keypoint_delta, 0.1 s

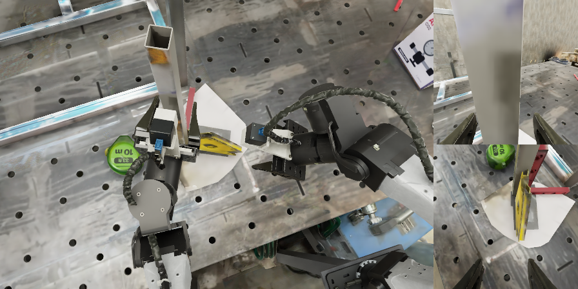R 124 617 158, -62 78 9, 14 0 99, 50. L -40 521 218, 14 -6 99, 99 1 -14, 64. Camera 743, 6 96 28, 100 -6 0

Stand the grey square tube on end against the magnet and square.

R500500500499500495501500504 L501509498503509500495512501
